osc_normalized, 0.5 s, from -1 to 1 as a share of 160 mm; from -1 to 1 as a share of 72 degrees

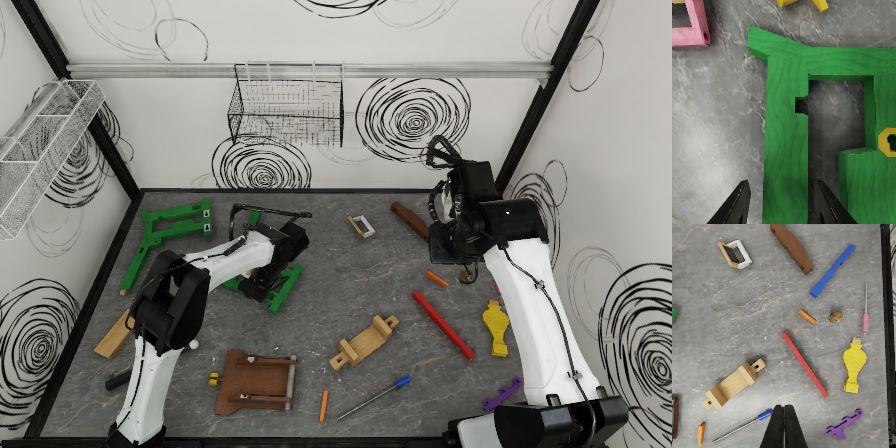R 305 -271 301, 46 0 -89, -1 -100 0, 0. L 378 146 39, 18 41 -89, 92 -40 0, 47. Camera -125 -53 897, 64 -1 -77, -1 -100 1

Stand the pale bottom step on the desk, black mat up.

[0.000, 0.000, 0.000, 0.000, 0.000, 0.000, 1.00, 0.001, 0.003, 0.003, 0.000, 0.000, 0.000, -0.02]
